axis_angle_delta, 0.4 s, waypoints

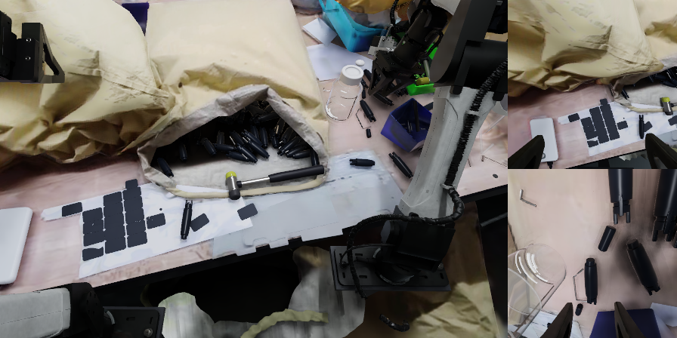R 396 -408 61, -2 27 -96, -2 -96 -26, 40. L 280 253 307, 48 -9 -87, -18 -98 0, 94. Camera -83 16 553, 53 -12 -84, -20 -98 1

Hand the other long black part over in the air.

right position: 0.4 1.3 -4.2; rotation: -0.04 -0.94 -0.33 0.7; gripper: 2.8
left position: 0.0 0.0 0.0
